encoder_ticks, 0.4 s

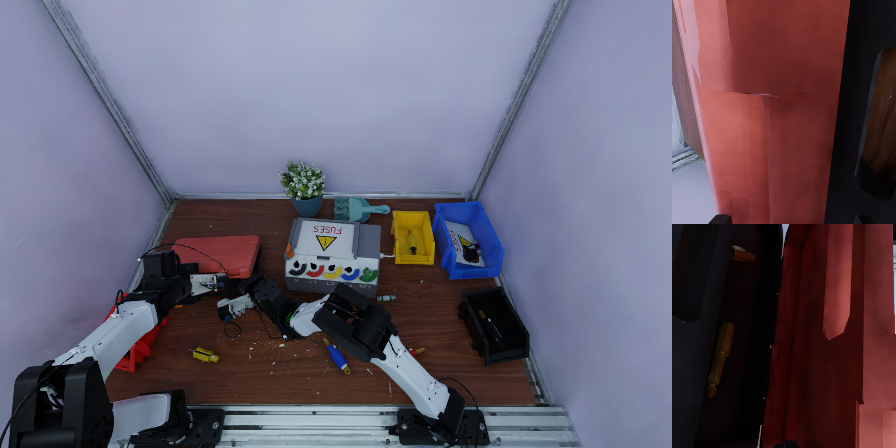R joints 59 139 80 48 13 -87, 361 214 74, 69 70 -17, 14 11 98, 0. L joints 5 73 37 -12 1 91, 339 333 102, 69 5 -72, -72 -5 -69, 54. Camera -117 -69 877, 64 1 -77, 0 -100 -1
2720,3626,2963,2597,2197,1058,0,2105,2875,2475,1917,2056,3089,54

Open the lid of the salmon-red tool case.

2720,3626,2964,2597,2197,1058,0,2104,2891,2533,1875,2060,3092,22
